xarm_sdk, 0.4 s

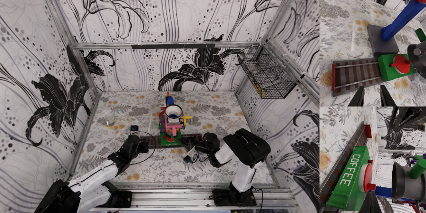R 283 -61 85, 42 88 -22, 12 18 98, 2. L 271 137 120, 72 -40 -57, -17 -89 42, 25. Camera -129 58 897, 64 0 -77, -1 -100 -1
right.set_servo_cartesian([282.7, -61.0, 84.5, 102.5, -1.8, 153.8])
right.set_gripper_position(17)
left.set_servo_cartesian([270.7, 137.5, 120.1, 143.6, -45.3, 17.1])
left.set_gripper_position(231)

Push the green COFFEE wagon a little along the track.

right.set_servo_cartesian([258.6, -101.9, 116.0, 101.9, -15.4, 149.7])
right.set_gripper_position(223)
left.set_servo_cartesian([259.6, 166.6, 151.3, 156.8, -57.7, -12.6])
left.set_gripper_position(558)
